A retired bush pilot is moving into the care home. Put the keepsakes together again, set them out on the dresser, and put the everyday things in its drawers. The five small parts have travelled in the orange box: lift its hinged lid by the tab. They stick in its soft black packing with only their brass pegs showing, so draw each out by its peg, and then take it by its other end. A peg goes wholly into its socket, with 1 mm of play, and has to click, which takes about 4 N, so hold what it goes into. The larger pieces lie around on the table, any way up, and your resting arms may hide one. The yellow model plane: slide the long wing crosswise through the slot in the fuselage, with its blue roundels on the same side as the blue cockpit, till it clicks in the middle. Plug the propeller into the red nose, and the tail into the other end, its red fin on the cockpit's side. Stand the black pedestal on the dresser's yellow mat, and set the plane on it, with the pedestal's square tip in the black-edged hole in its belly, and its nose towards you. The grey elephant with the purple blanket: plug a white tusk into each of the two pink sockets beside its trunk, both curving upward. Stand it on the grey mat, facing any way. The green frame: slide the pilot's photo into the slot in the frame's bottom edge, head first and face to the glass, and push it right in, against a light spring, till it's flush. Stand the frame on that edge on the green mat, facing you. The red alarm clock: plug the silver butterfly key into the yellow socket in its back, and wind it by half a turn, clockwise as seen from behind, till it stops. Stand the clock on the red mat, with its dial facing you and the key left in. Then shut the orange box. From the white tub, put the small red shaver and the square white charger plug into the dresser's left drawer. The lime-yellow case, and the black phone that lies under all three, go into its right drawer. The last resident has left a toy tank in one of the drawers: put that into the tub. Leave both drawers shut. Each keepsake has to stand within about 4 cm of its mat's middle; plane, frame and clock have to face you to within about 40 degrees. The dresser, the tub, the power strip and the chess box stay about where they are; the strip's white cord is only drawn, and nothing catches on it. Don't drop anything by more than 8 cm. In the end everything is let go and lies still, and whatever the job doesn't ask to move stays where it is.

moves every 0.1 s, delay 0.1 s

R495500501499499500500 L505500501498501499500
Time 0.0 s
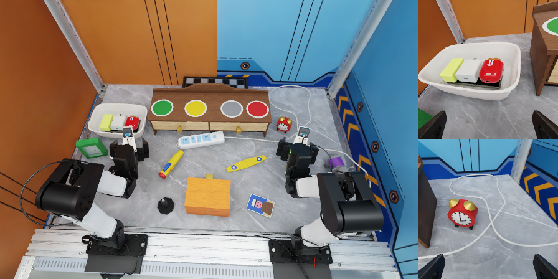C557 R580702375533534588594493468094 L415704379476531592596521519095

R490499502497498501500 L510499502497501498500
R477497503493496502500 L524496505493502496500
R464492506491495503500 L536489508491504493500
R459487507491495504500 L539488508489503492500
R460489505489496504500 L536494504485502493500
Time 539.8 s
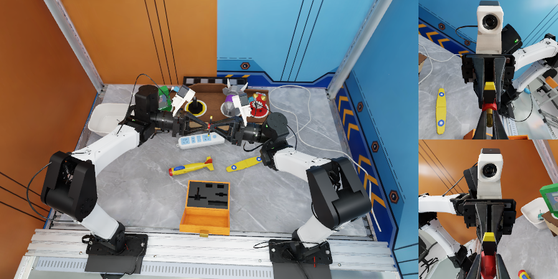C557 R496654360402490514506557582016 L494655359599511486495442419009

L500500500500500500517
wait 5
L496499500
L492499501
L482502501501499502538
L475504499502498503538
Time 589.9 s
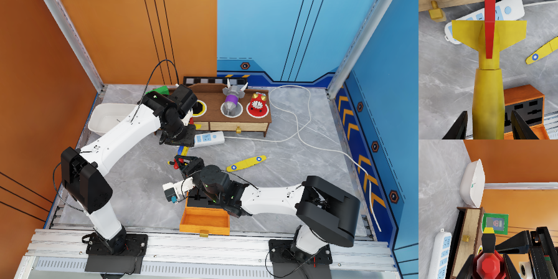C557 R468677343429518568489402515031 L475680358516598514596487477048

R501496500
R501497500
R501496500
R501497500
R501497500 L499496498
R501497500 L498491497
R501496500 L496477495
R501497500 L494465493
R501497500 L492463491
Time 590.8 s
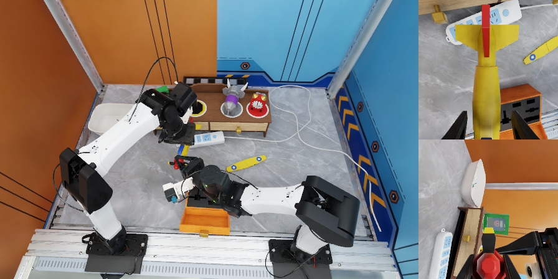C557 R468677343429519568489402515031 L475676358518597516596486477049

R501497500 L490469488497500502500
R500496500 L490487488494500503500
R500497500 L491499490494500504500
R500497500 L493506492494500503500
R500497500 L496506495495500502500
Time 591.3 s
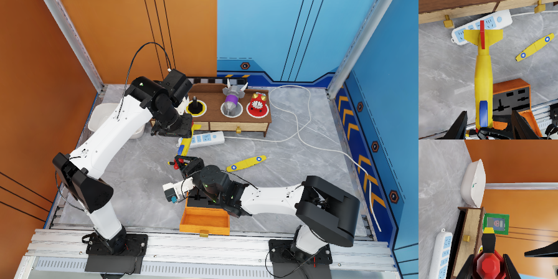C557 R468677343429519568489402515031 L473665356519597517596486477049

R501497500 L497505497497500502500
R502497500 L498504497
R515498502497503498490 L498503498
R528499503494505496490 L498503499
R542498505491508494490 L498503499
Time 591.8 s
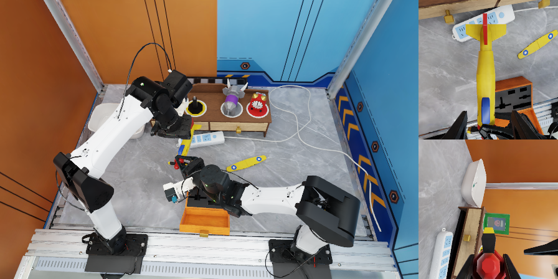C557 R469677343430520568488402516031 L473665355517597515596487477049

R550498506490510493490 L498503499
R551503506489511492490 L498503499
R539511503490508491490 L498503499
R539512505490509491490 L498503499
R541509507491510492490 L498503500
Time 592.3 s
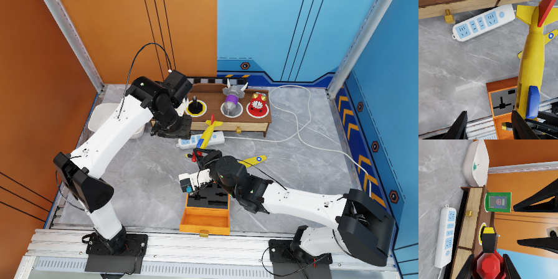C557 R484672346438528573487404526031 L473665355517597515596487477049

R546500510492512494490 L499503500
R537496508494510496490 L499502500
R534491509496510498490 L500502500499501500515
R533487512497511499490 L501503500499501500515
R537478516498512501490 L502503500499501500509
